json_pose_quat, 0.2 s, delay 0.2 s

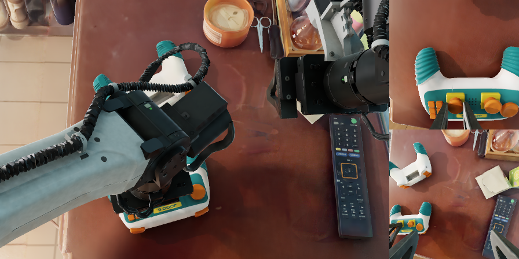R 302 -191 202, 40 20 -89, 15 -98 -15, 89. L 217 13 66, 13 3 -99, 25 -97 0, 19. Camera 3 0 703, 44 -8 -89, -4 -100 7
{"right": {"position": [0.302, -0.191, 0.202], "rotation": [0.092, -0.971, -0.055, -0.212], "gripper": 0.089}, "left": {"position": [0.217, 0.013, 0.066], "rotation": [0.008, -0.990, -0.127, -0.067], "gripper": 0.019}}

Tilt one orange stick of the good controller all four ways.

{"right": {"position": [0.301, -0.191, 0.202], "gripper": 0.090}, "left": {"position": [0.223, 0.014, 0.064], "rotation": [-0.008, -0.990, -0.128, 0.053], "gripper": 0.013}}
